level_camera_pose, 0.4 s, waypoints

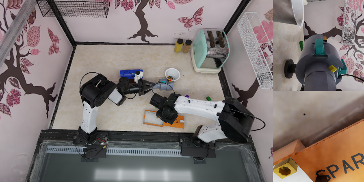R 153 835 241, 2 100 -2, 78 -3 -63, 0. L 83 759 424, 99 3 16, 4 -100 -5, 34. Camera 875, -2 89 46, 100 2 0
R538709310502600498578497437000 L521690356599503516504400495034

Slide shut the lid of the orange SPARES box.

R532711312500600498578499437000 L521690356599503516504400495000
